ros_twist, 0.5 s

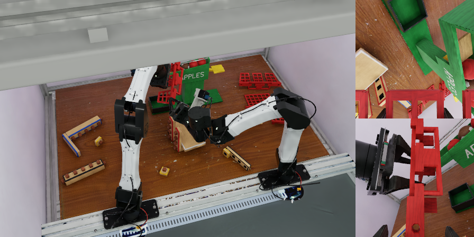R 269 61 255, 98 20 -7, 10 -71 -70, 60. L 402 76 253, 35 -33 -88, 81 -36 46, 47. Camera -598 311 1164, 65 -19 -74, -27 -96 1

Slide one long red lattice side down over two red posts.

right_twist: {linear: {x: 0.027, y: 0.005, z: -0.001}, angular: {x: 0.00, y: 0.00, z: 0.00}}
right_gripper: {position: 0.060}
left_twist: {linear: {x: 0.000, y: -0.002, z: -0.005}, angular: {x: 0.01, y: 0.01, z: 0.00}}
left_gripper: {position: 0.002}
